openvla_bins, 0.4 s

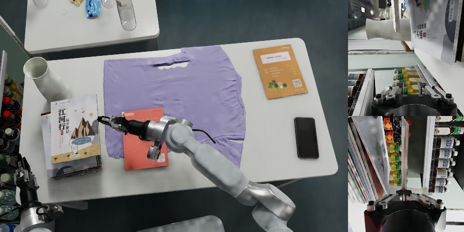R -262 8 1035, -96 -21 19, -10 -37 -92, 4. L -508 141 1029, -39 -78 49, 8 50 86, 30. Camera 1133, 0 -34 -94

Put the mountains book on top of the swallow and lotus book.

102 141 125 128 125 120 0 124 133 134 127 128 128 87
